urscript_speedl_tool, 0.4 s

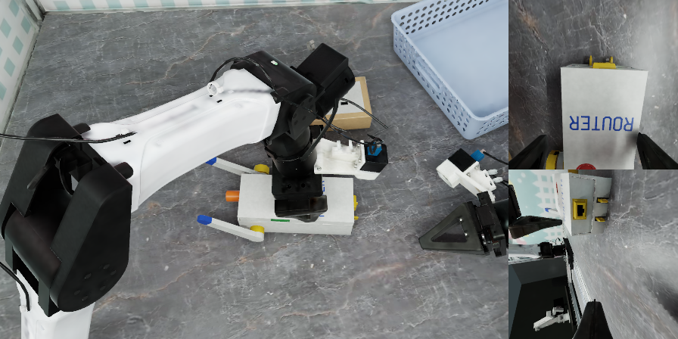R 187 656 228, -93 36 -11, 36 93 7, 0. L 21 641 309, 17 98 -2, -3 -2 -100, 84. Camera 713, -8 88 47, 100 9 0

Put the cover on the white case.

speedl(in_tool([0.000, 0.000, 0.000, 0.00, 0.00, 0.00]), a=5) # right
rq_move(255) # right
speedl(in_tool([-0.095, 0.000, -0.016, 0.00, -0.17, 0.02]), a=5) # left
rq_move(105) # left
